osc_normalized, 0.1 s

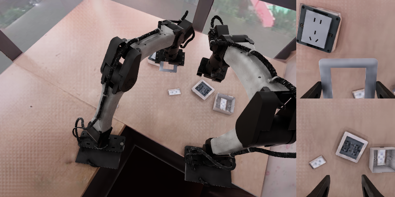R 315 -187 149, 22 -5 -97, -24 -97 0, 51. L 409 -19 97, 25 0 -97, 1 -100 1, 86. Camera -114 6 733, 44 7 -90, 15 -99 0

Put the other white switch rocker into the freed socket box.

[0.001, 0.072, -0.047, 0.041, 0.014, -0.106, -0.06, 0.064, 0.039, 0.008, -0.002, -0.010, -0.034, -0.50]
